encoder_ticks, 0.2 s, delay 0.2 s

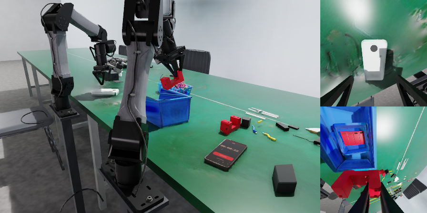R joints 41 119 125 -88 19 -49, 352 -75 194, 29 -16 -94, 96 0 29, 21. L joints 24 92 66 -63 4 65, 255 421 81, 4 -5 -100, -64 -77 1, 92. Camera -200 -702 361, 56 75 -35, 80 -60 0
2510,3405,3474,1044,2261,1486,21,2327,3089,2798,1334,2095,2785,92

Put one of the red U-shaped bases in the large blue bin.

2510,3405,3474,1044,2261,1486,0,2333,3081,2785,1360,2128,2797,92
